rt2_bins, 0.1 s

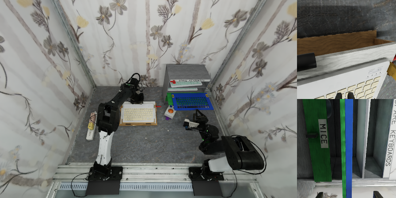R 343 -282 167, 99 13 1, -1 0 100, 49. L 471 103 111, 20 -41 -89, -5 -91 40, 7. Camera -107 61 878, 63 -1 -78, 0 -100 2

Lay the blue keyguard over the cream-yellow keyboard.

0 128 128 128 128 128 128 121 126 132 131 131 127 129 224
